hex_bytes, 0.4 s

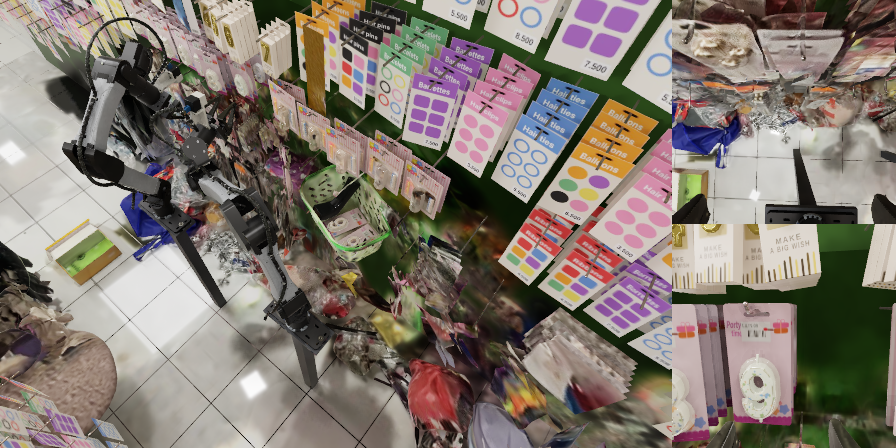R -304 773 893, 49 -29 82, 86 -2 -52, 53. L -513 891 1004, 28 88 38, 79 1 -61, 93. Camera 2002, 0 84 54, 100 0 0

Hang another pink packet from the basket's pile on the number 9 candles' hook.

done
